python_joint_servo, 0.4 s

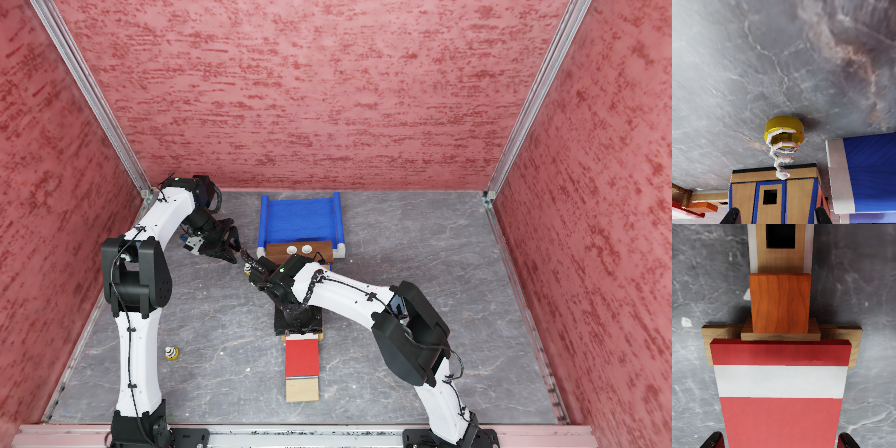R joints 55 118 97 -68 0 51, 227 18 71, 0 0 -100, 6 -100 0, 55. L joints -3 135 120 -80 26 -83, 438 208 78, -8 -42 -90, 99 -17 -1, 36. Camera -126 -62 893, 64 0 -77, 0 -100 0
right.servo_j([0.960, 2.065, 1.685, -1.190, 0.002, 0.896])
right.gripper.move(0.055)
left.servo_j([-0.052, 2.350, 2.099, -1.389, 0.455, -1.444])
left.gripper.move(0.036)

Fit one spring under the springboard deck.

right.gripper.move(0.056)
left.servo_j([-0.077, 2.336, 2.010, -1.287, 0.465, -1.468])
